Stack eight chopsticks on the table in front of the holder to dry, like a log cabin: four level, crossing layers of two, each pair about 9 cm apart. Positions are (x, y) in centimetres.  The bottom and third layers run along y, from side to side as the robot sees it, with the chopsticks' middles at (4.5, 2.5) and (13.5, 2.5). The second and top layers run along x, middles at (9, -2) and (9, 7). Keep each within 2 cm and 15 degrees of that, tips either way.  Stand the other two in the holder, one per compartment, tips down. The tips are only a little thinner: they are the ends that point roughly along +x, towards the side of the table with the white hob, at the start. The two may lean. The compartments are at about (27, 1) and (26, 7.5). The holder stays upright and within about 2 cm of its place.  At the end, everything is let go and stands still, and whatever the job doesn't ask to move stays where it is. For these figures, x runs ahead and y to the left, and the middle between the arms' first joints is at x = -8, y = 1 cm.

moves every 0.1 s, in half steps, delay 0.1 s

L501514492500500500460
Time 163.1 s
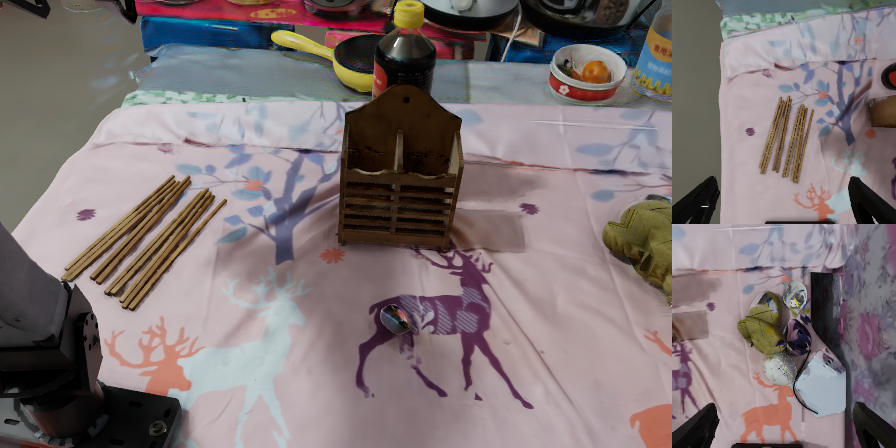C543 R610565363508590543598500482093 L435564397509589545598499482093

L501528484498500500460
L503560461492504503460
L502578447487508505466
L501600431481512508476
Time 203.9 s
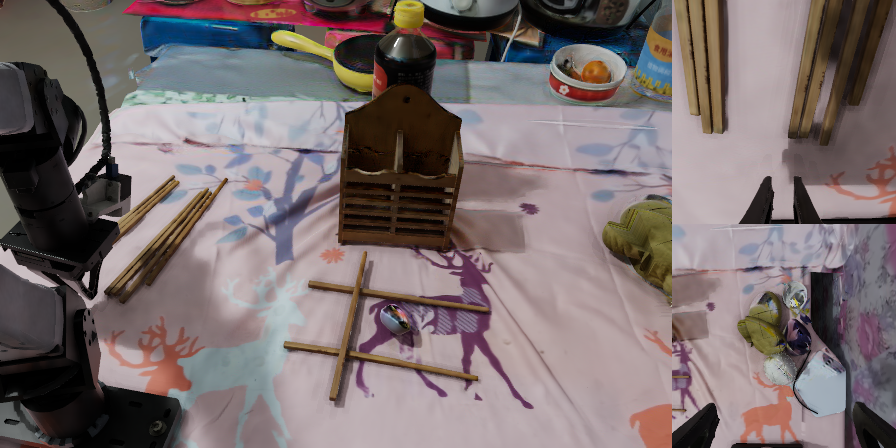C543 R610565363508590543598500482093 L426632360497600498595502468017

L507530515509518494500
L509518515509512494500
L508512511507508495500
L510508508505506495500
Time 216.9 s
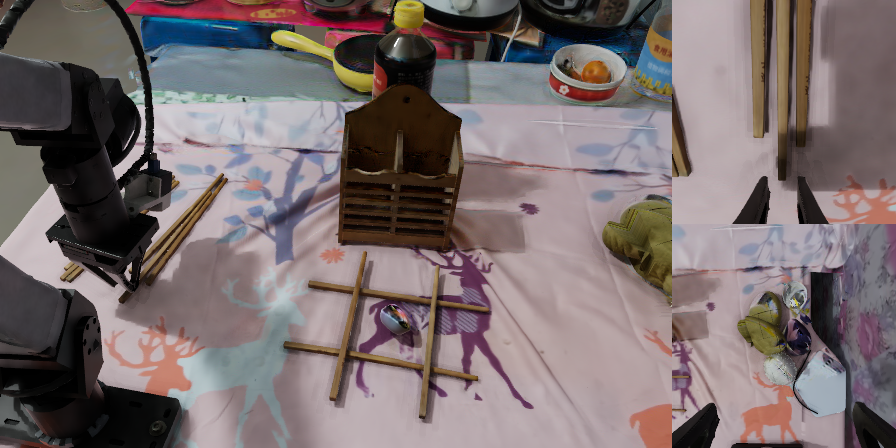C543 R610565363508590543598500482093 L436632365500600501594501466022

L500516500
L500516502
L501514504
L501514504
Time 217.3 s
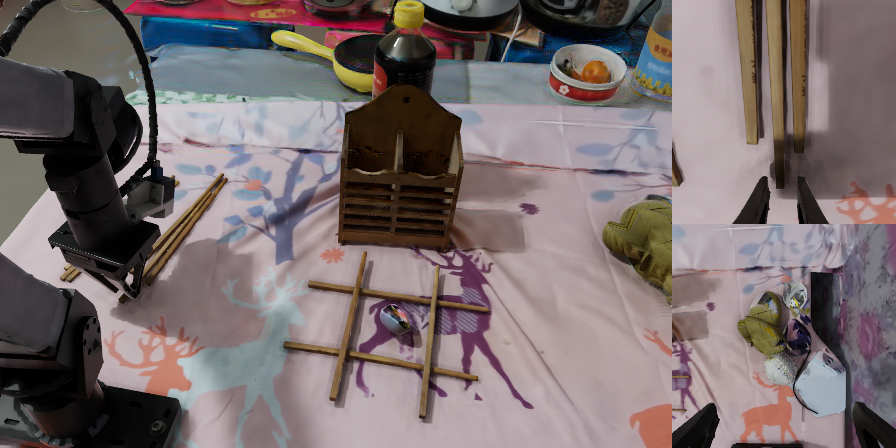C543 R610565363508590543598500482093 L436635365500600501593500463022

L499512504
L498510502
L500506502
hold
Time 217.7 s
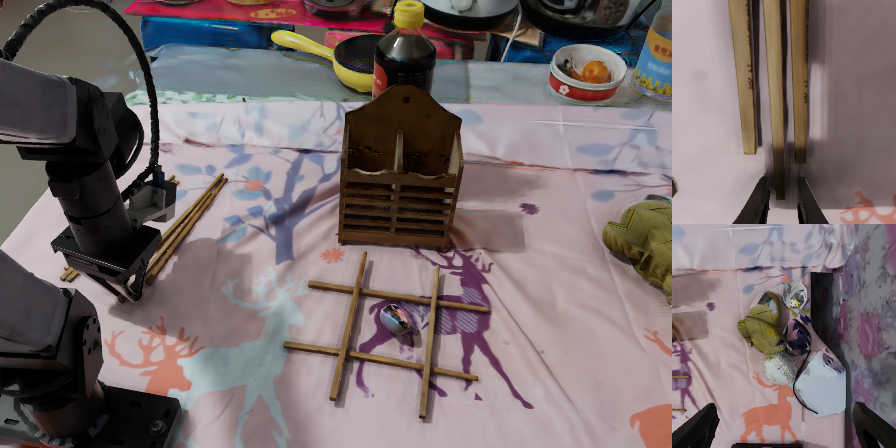C543 R610565363508590543598500482093 L436636365500600501593500463022

hold
hold
hold
hold
L500500500500498500486
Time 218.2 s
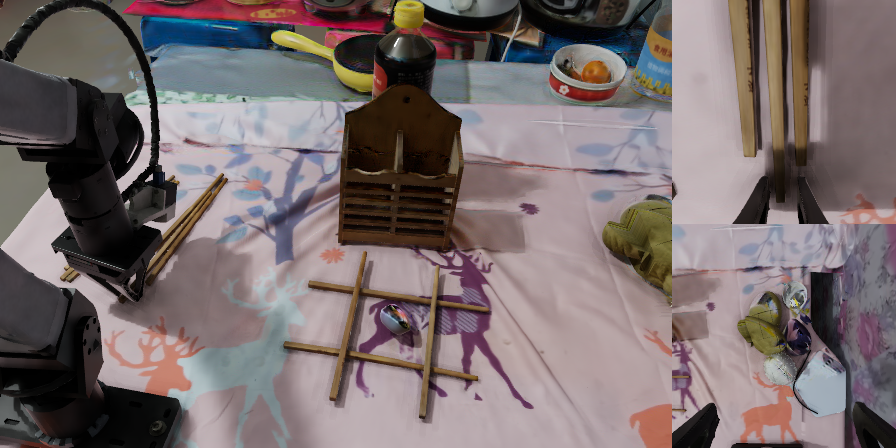C543 R610565363508590543598500482093 L436636365500600501593500463022

L500500500500498500486
L500500500500498500492
hold
hold
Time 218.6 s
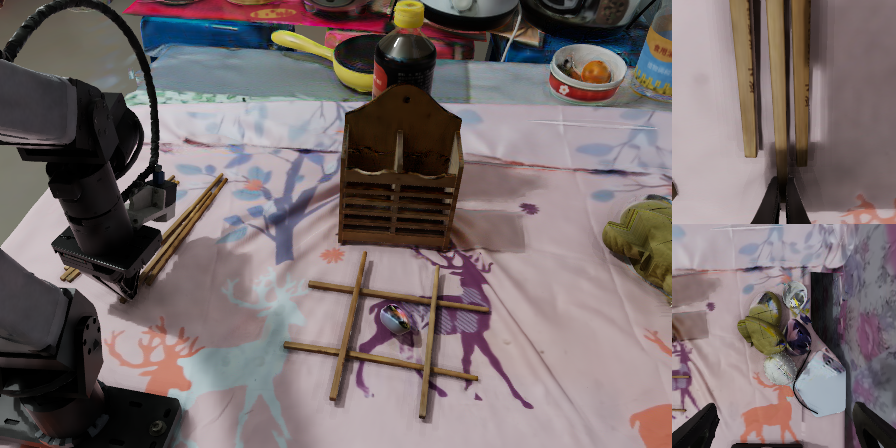C543 R610565363508590543598500482093 L436636365500600502593500463007

hold
hold
hold
L500500498500500500493
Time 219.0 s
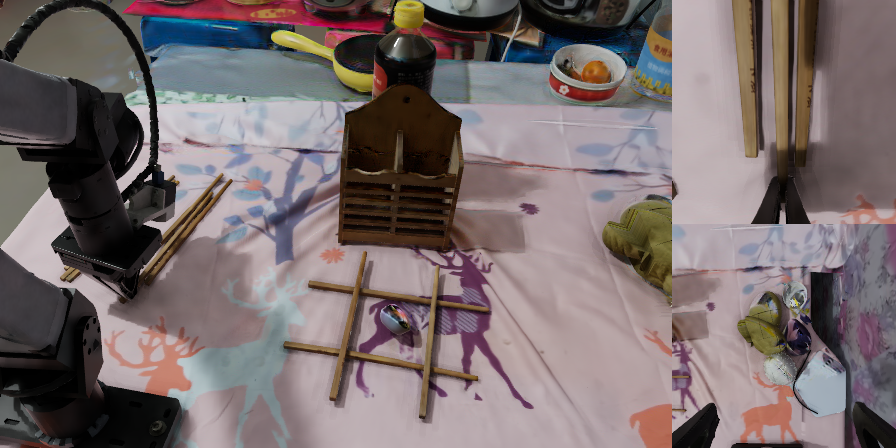C543 R610565363508590543598500482093 L436636365500600502593500464007

L500500498500500500493
L500500498500500500495
L500500498500500500495
L500500498500500500495
L500482498
L500464498
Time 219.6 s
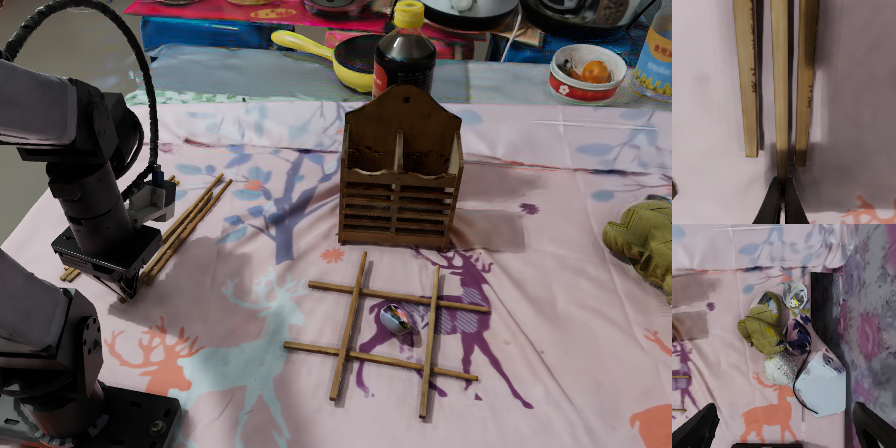C543 R610565363508590543598500482093 L436636365500600501593500464006

L510438490500510500495
L520416488504520499495
L540430474506542497495
L558454453501560496495
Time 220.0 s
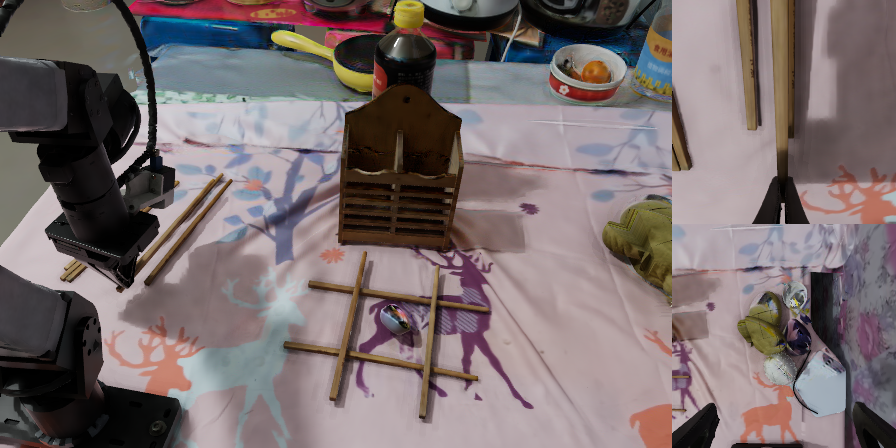C543 R610565363508590543598500482093 L439627364501600505591501458006

L572476438499576496495
L579486434499582496495
L587490441501586494495
L593492450501584494495
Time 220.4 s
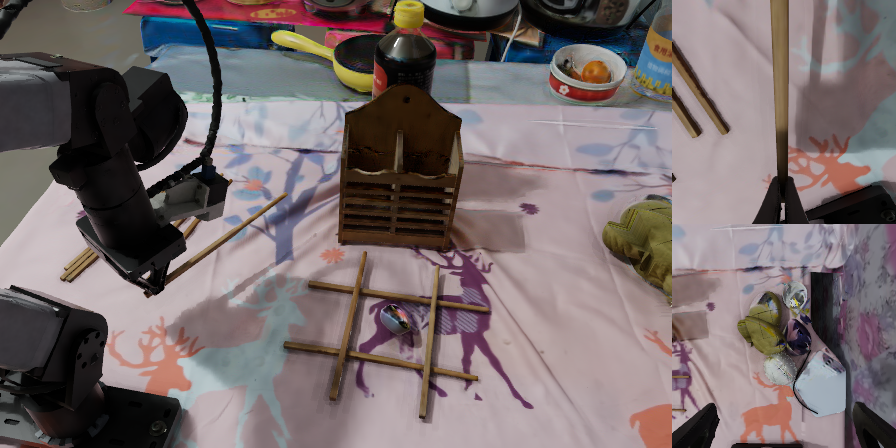C543 R610565363508590543598500482093 L452624354507600505564499423006

L605494464503584493495
L619490474504584491495
L636490489507584495495
L650486499509582494495
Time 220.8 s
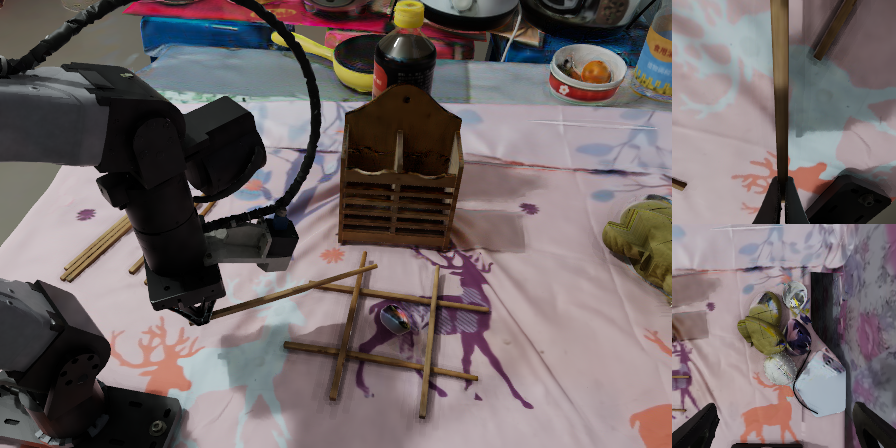C543 R610565363508590543598500482093 L468625346507600498522496402006

L641500504510574500495
L623514508511564504495
L583522511513544502495
L555526514512528500495
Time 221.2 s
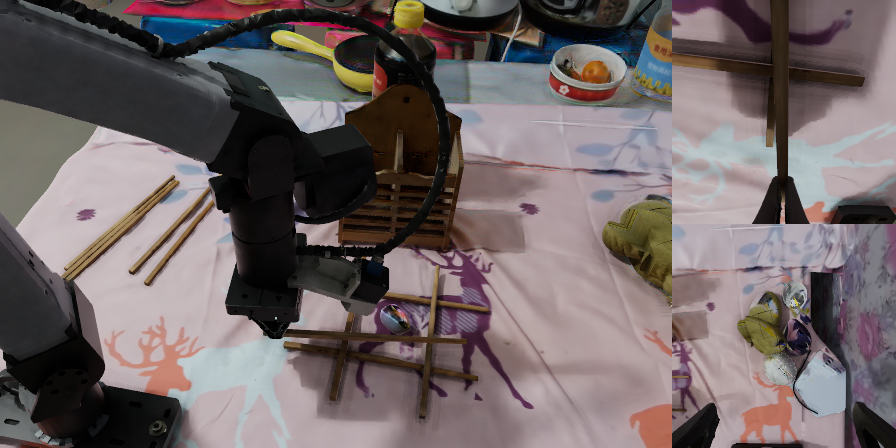C543 R610565363508590543598500482093 L486629344500600495488495401006

L531520515511516496495
L525516514509510494495
L518508511507508495495
L511506506506508499495
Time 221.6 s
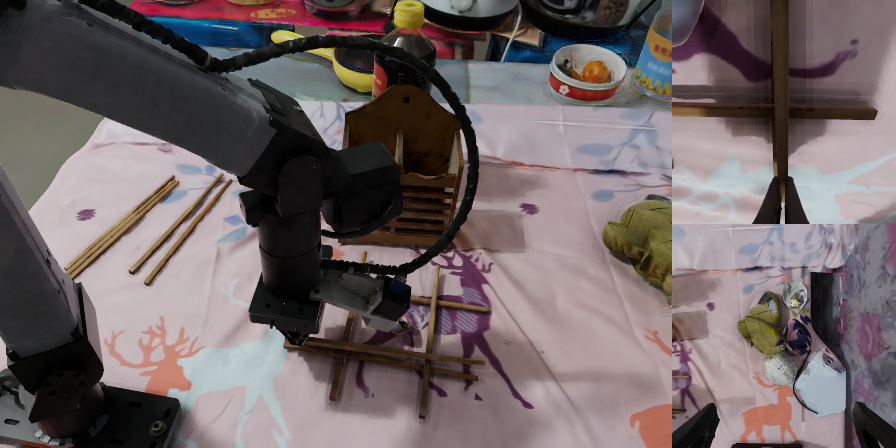C543 R610565363508590543598500482093 L488632346501600497485498401006

L509502506506508499495
L507502505506506499495
L507500505506506499495
L505500505506506501495
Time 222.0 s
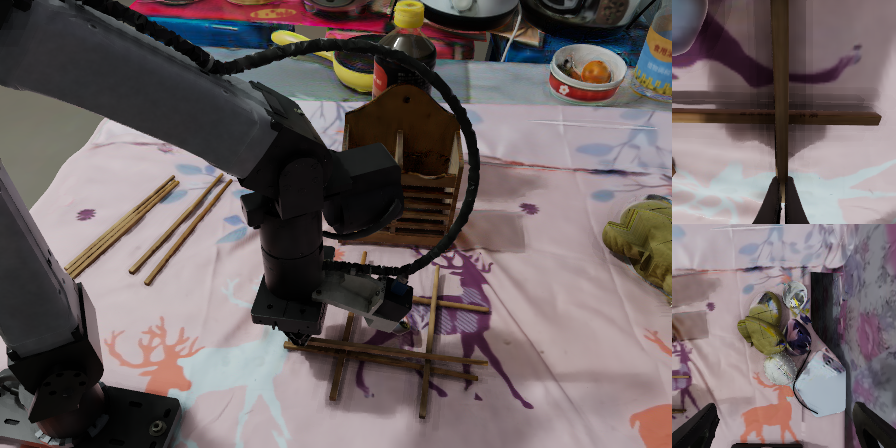C543 R610565363508590543598500482093 L489632346502600498484498401006

L505500503504506501495
L505500503
L505498503
L505496503
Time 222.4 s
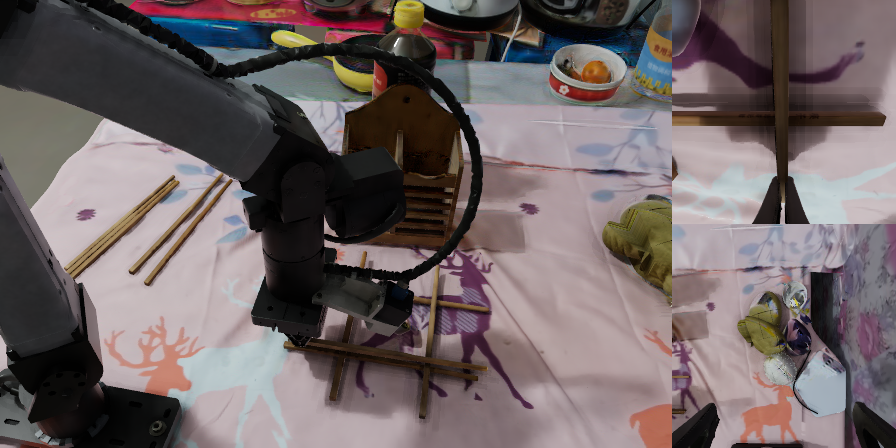C543 R610565363508590543598500482093 L489633346500600500481500402006

L506496501
L506496501
L506496501
L504496501
hold
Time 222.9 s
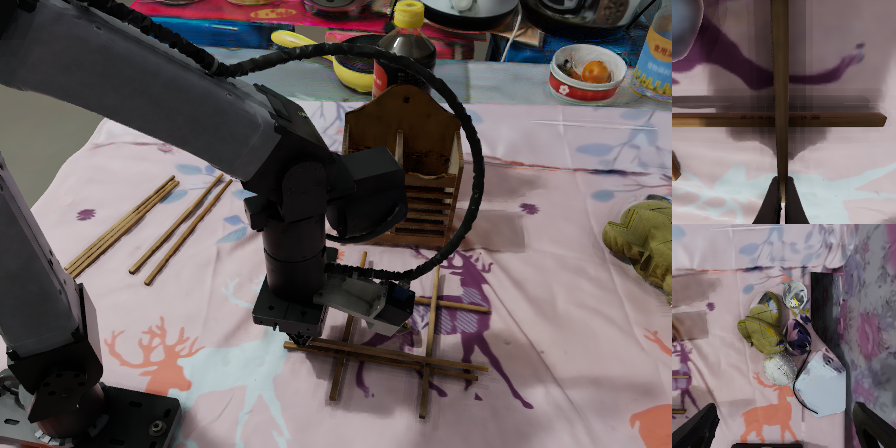C543 R610565363508590543598500482093 L489632346501600500481500402006

hold
hold
L500500500500500500514
L500500500500500500512
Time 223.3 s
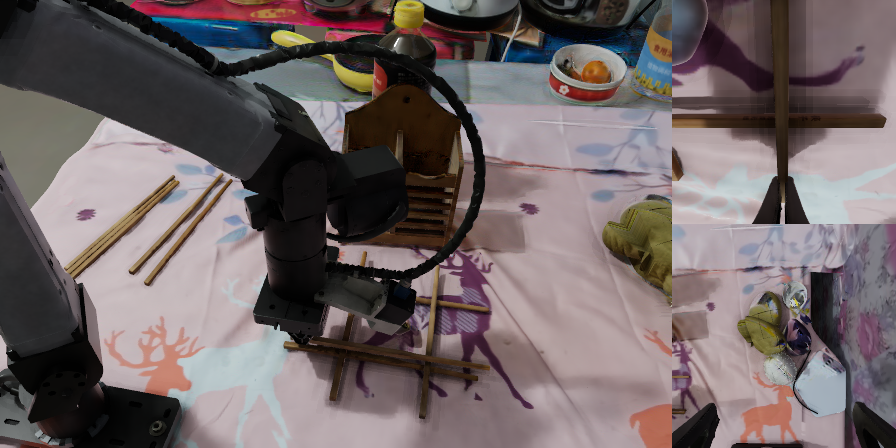C543 R610565363508590543598500482093 L490632346501600500481500402007

L500500500500500500509
hold
hold
hold
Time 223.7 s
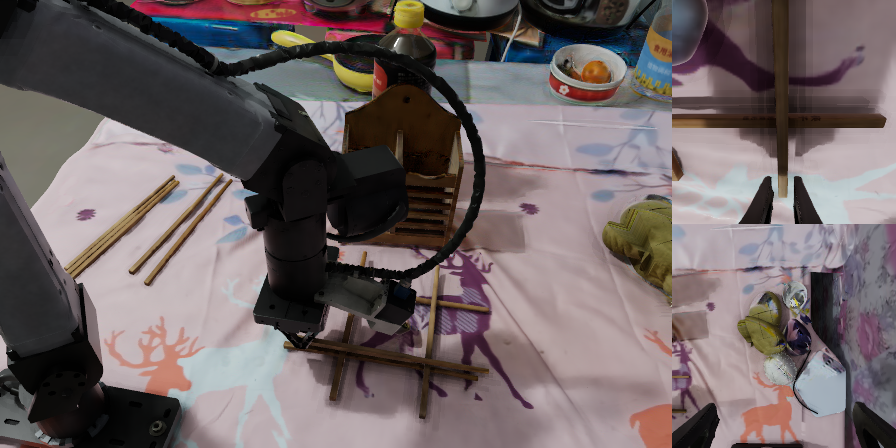C543 R610565363508590543598500482093 L490632346501600500481500402017

L500482500
L498464500
L483450507500486500505
L462446513500474500505
L431464525498452500500
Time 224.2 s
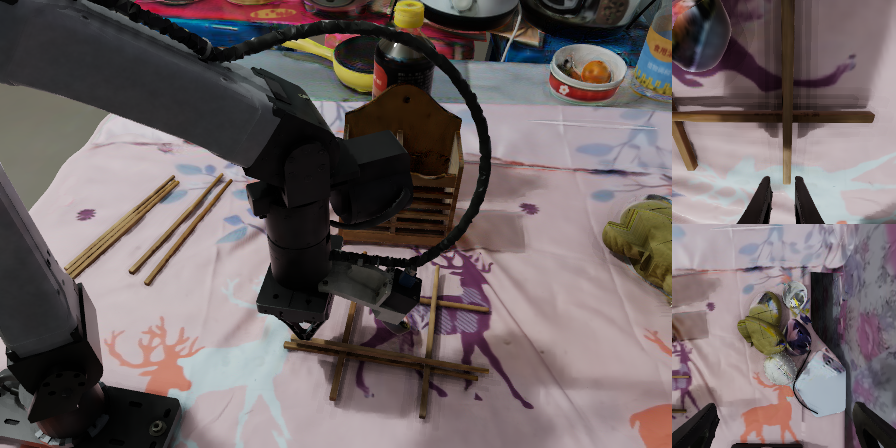C543 R610565363508590543598500482093 L490626347503600501484501401021

L412482539498434502500
L396500544498420502500
L387510539497414505500
L388510541497412505500
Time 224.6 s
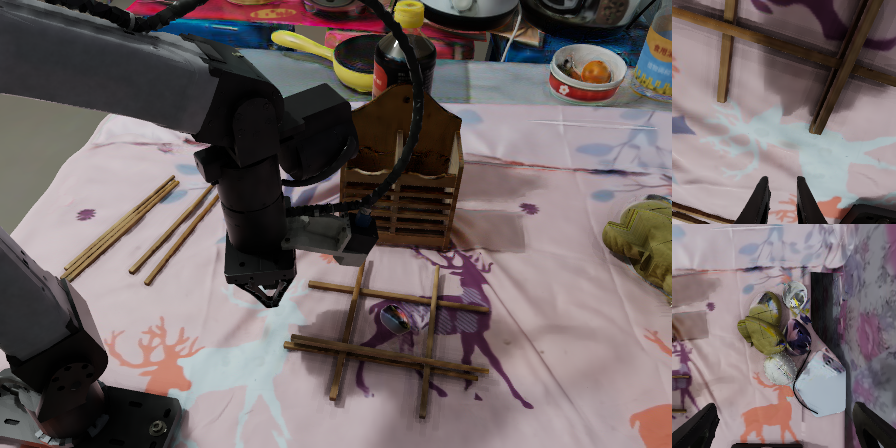C543 R610565363508590543598500482093 L477623356504600503521502402021

L392508542498412502500
L394512542498414502500
L395514540500414500500
L399516537498416500500
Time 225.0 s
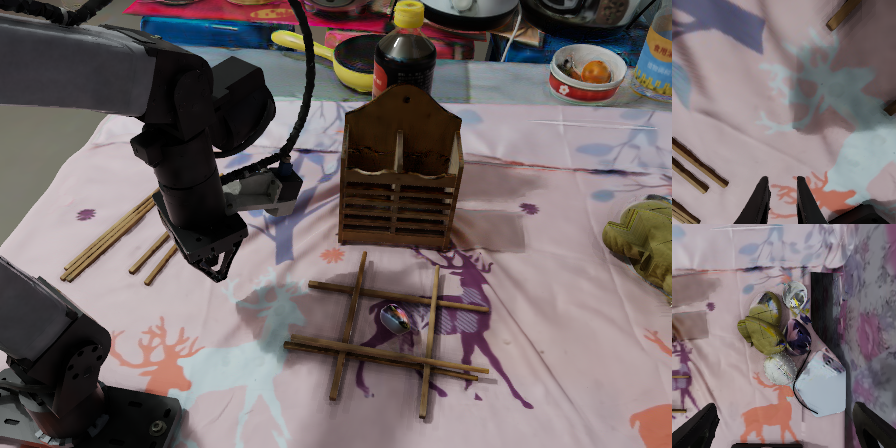C543 R610565363508590543598500482093 L460624365503600505563502423021

L403516536498416500500
L418520531496426501500
L431526523492434501500
L455534510492454499500
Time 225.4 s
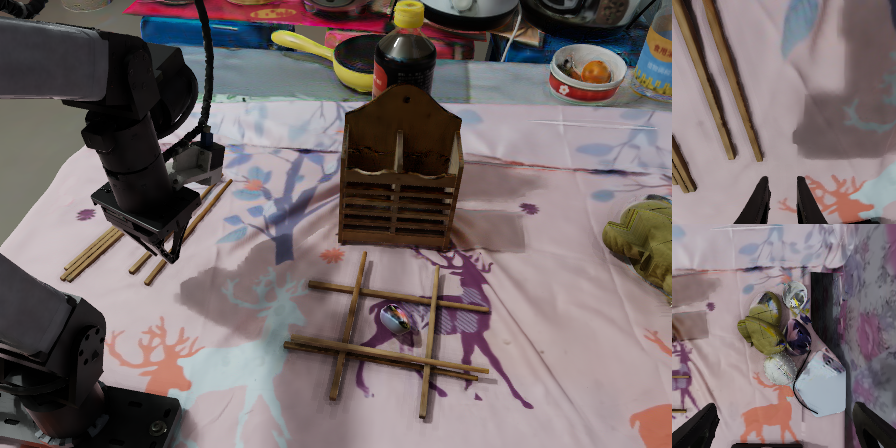C543 R610565363508590543598500482093 L446626371501600503589501455021

L470538505496466499500
L484534501498480500500
L491532498498488500500
L493522497498492500500
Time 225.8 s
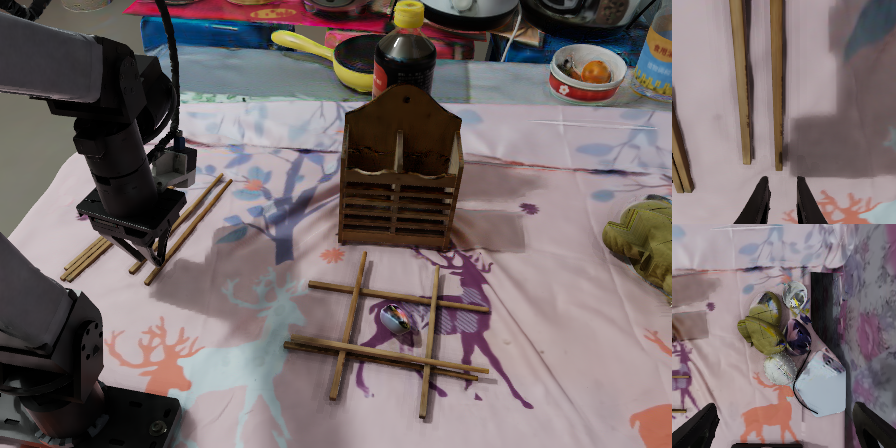C543 R610565363508590543598500482093 L443630373500600502594500466021

L493516495500494500500
L493512493500494500500
L494512489498494500500
L494510489498494500500
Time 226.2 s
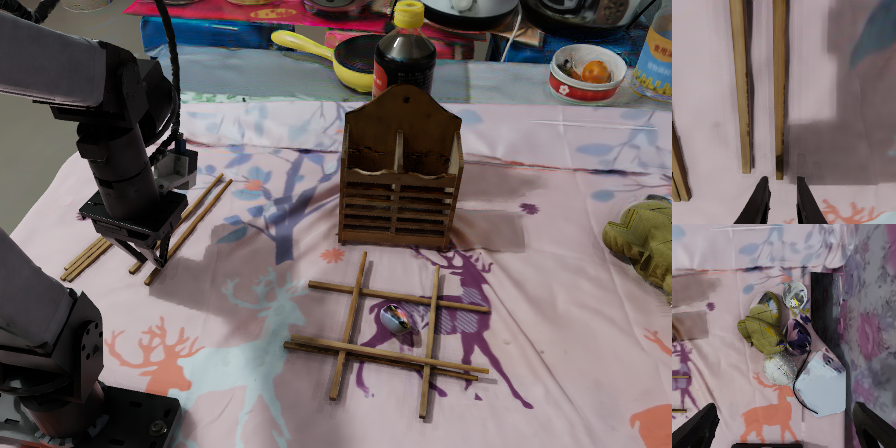C543 R610565363508590543598500482093 L443631373501600503594500466021

L494508489498494500500
L494506491
L495502497
hold
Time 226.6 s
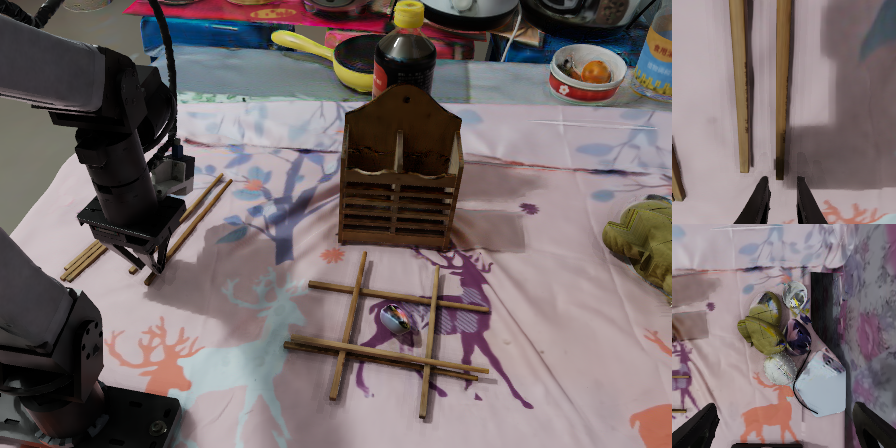C543 R610565363508590543598500482093 L442632372500600501595500468021

hold
hold
hold
hold
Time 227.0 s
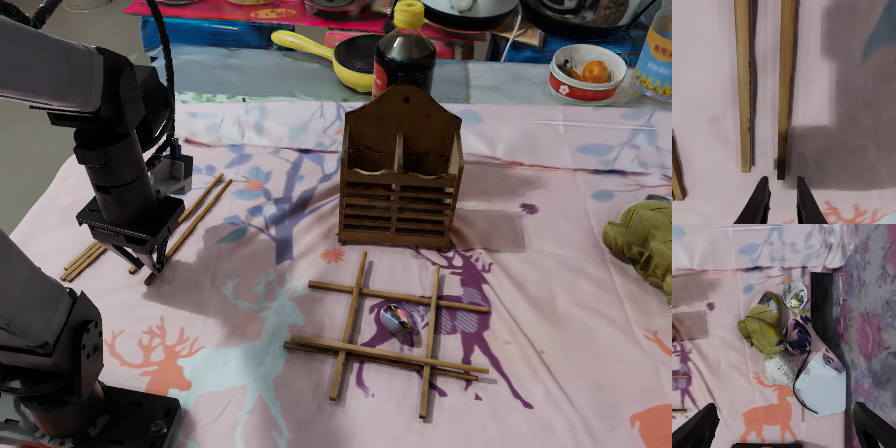C543 R610565363508590543598500482093 L442632372500600502595500469021

hold
L500506500498506500500
L498514500498510500500
L498518500498510500500
L498520500498508500500
L500520500498506500500
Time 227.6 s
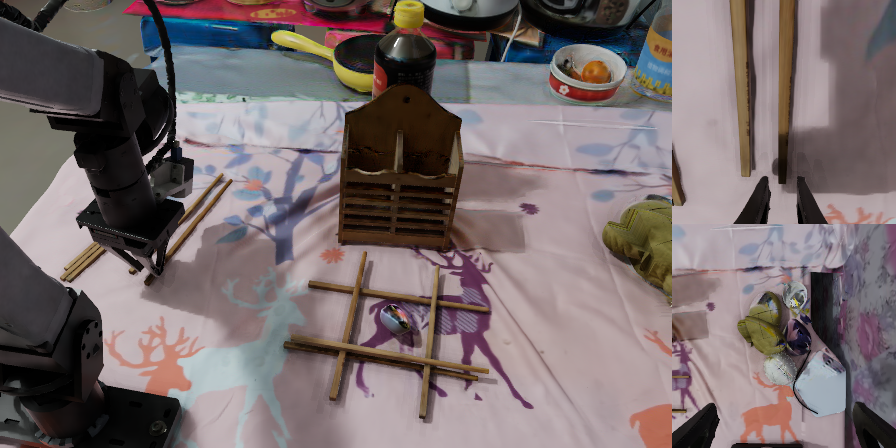C543 R610565363508590543598500482093 L442634372500600502594500467021

L502518502
L502516502
L502514502
L502510502
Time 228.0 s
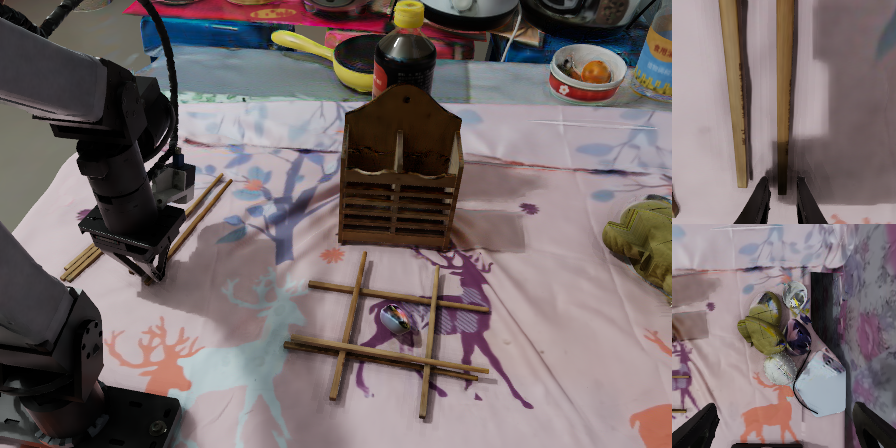C543 R610565363508590543598500482093 L442635372500600502594500466021

L502508500
L502506500
L502506498
L502504498
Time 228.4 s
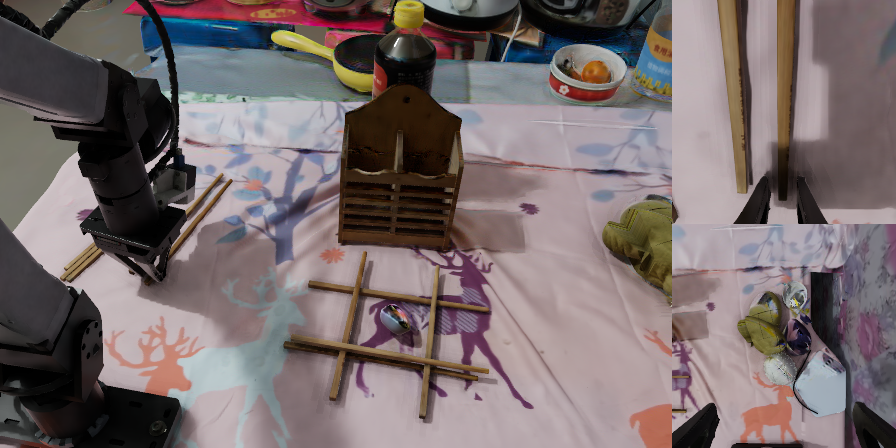C543 R610565363508590543598500482093 L442636372500600502594500466021

hold
hold
hold
L500500500500500500487
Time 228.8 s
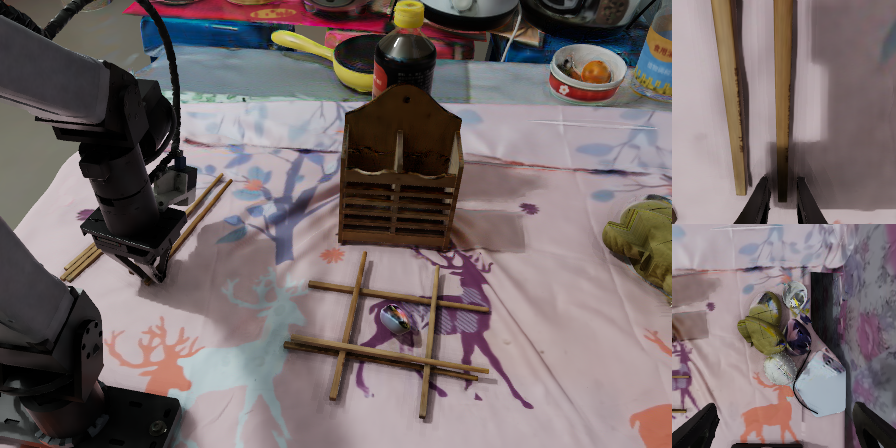C543 R610565363508590543598500482093 L442636372500600501594500465021

L500500500500500500487
L500500498500500500493
hold
hold
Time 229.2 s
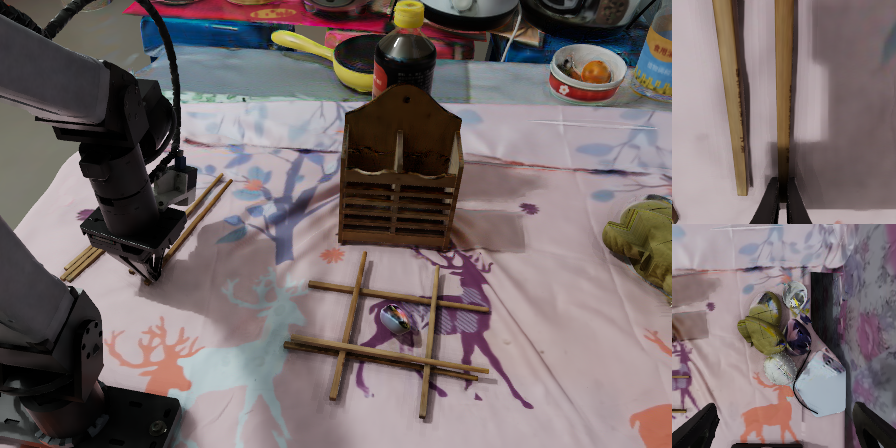C543 R610565363508590543598500482093 L441636372500600501594501465008

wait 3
L502500498500500498492
L502500498500500498492
L502500498500500498494
L502500498500500498495
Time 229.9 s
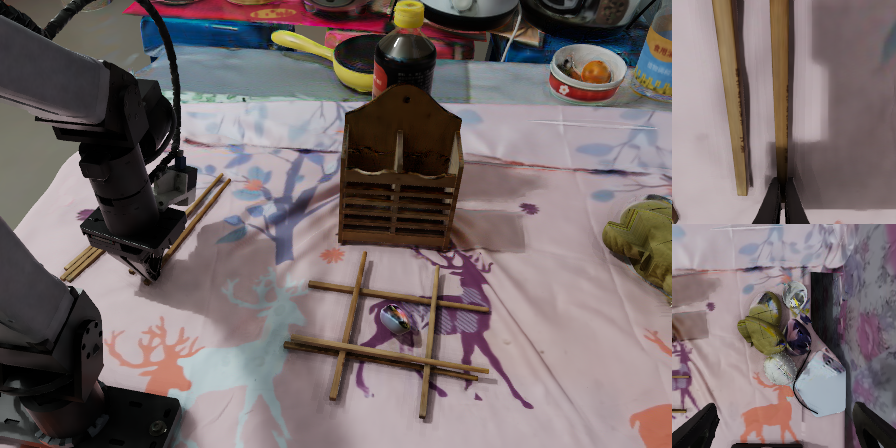C543 R610565363508590543598500482093 L441636372500600502594501465006

L502500498498500498495
L502482498
L502462498
L505444485508516497495
L508430476518532497495
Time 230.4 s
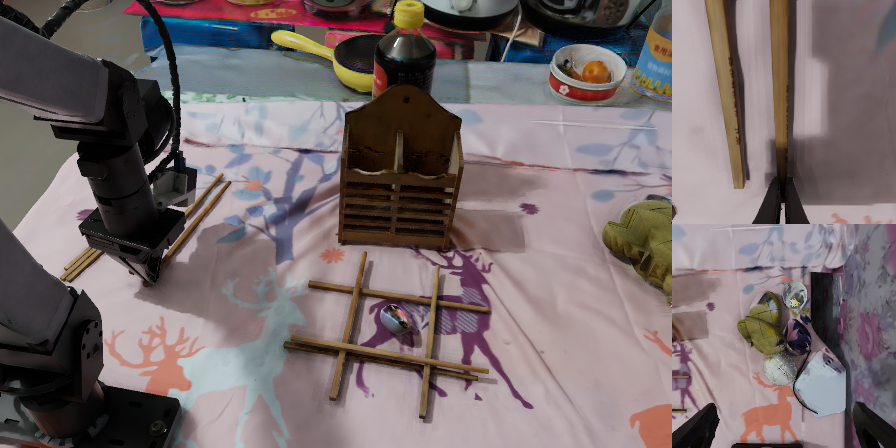C543 R610565363508590543598500482093 L442634371501600500593499464006

L514440457524556496495
L518462434522574496495
L527486424506586501495
L532492433499592504495
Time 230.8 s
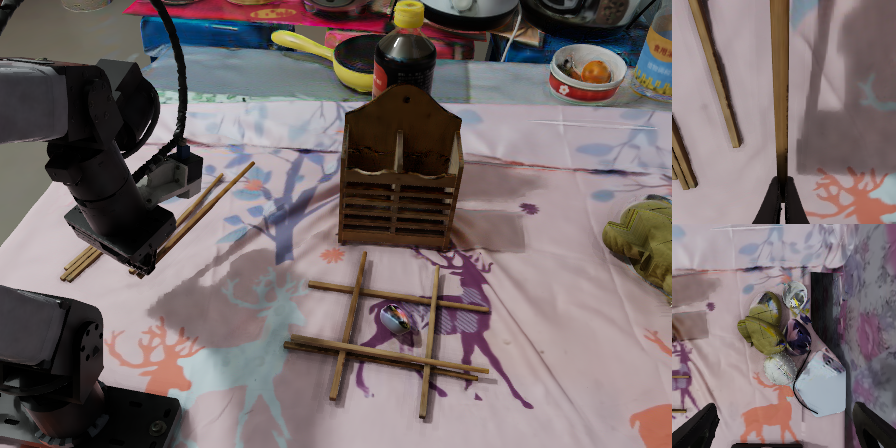C543 R610565363508590543598500482093 L444626363507599515578504437006

L563494464493594505495
L585500486493590507495
L621498516495582507495
L647486548504570501495
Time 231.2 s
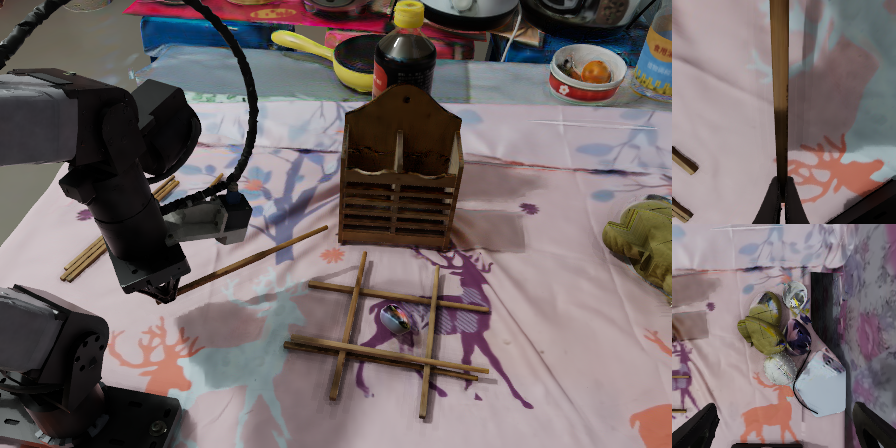C543 R610565363508590543598500482093 L456628355506600502536500407006

L666480573510562498495
L670482583510558498495
L655486571510558500495
L636494556507558505495
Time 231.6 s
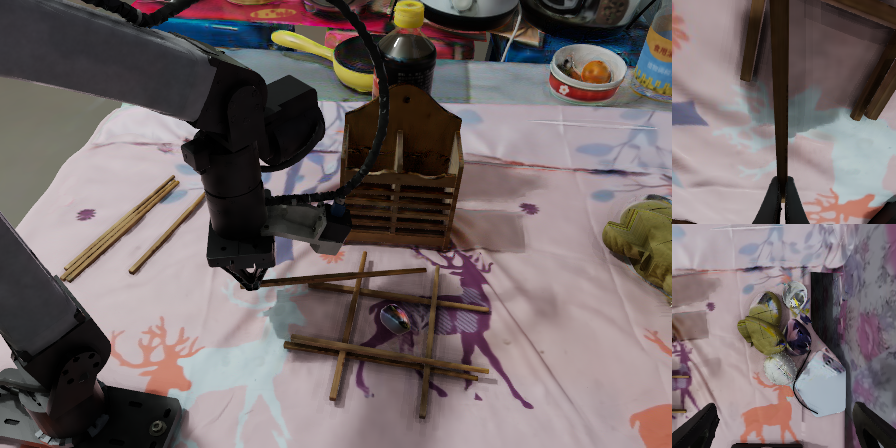C543 R610565363508590543598500482093 L481627364503600498502498400006

L589510532507544505495
L553522521505530503495
L521522512505516503495
L515518516506508501495
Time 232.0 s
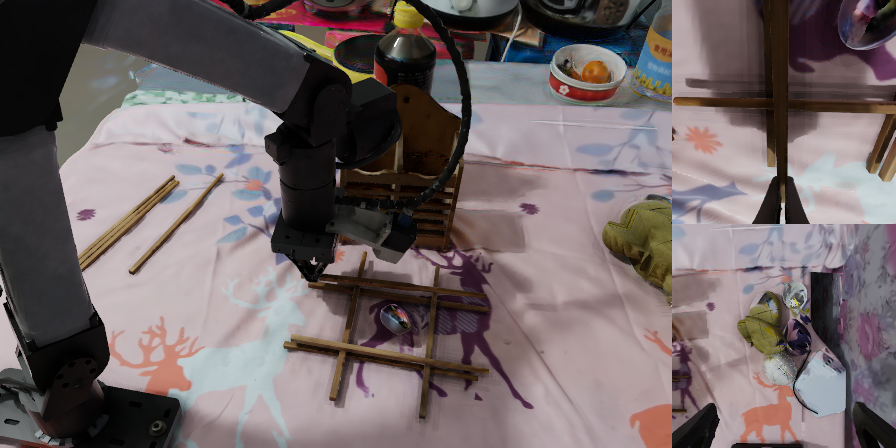C543 R610565363508590543598500482093 L492631367500600497484497401006

L513510514508506499495
L510504512506504499495
L508502509
L508500509
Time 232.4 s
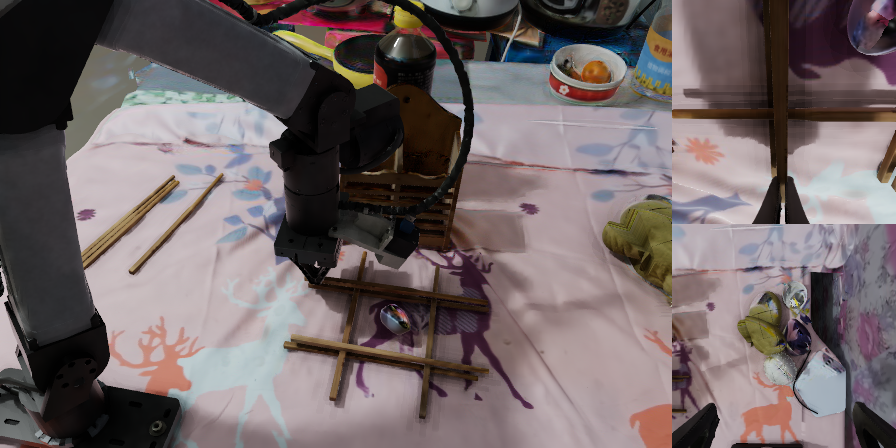C543 R610565363508590543598500482093 L492632367501600498482498402006

L508500509
L508500509
L508500509
L507498507
L507496507
